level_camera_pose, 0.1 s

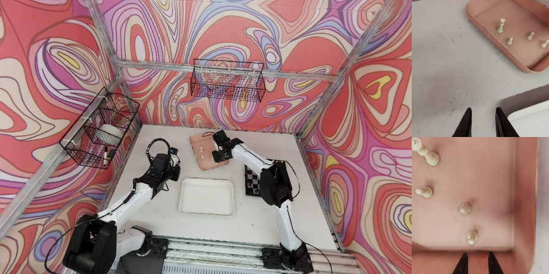R 96 814 542, -14 92 37, 94 1 34, 20. L -133 748 440, 24 66 71, 95 0 -32, 22. Camera 882, 2 76 65, 100 -3 0
R524703385486592537594501534020 L467687360524566571595500468022

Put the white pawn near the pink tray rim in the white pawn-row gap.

R524703385487593535594500534019 L467687360524566571595500468023
